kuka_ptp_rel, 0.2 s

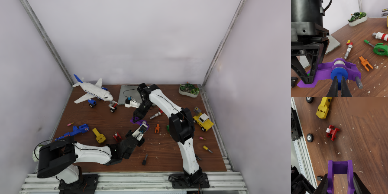R joints 30 124 113 -77 -36 -33, 316 0 144, -27 51 -81, 83 -30 -47, 36. L joints -69 93 36 36 -41 8, 252 -35 145, 87 -42 -25, -49 -80 -35, 7. Camera -120 -53 896, 63 -1 -78, -1 -100 1

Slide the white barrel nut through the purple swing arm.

R: GRIP(22.3)
L: PTP_REL {A1 0.59, A2 1.03, A3 0.25, A4 0.96, A5 0.61, A6 0.27}
L: GRIP(0.0)
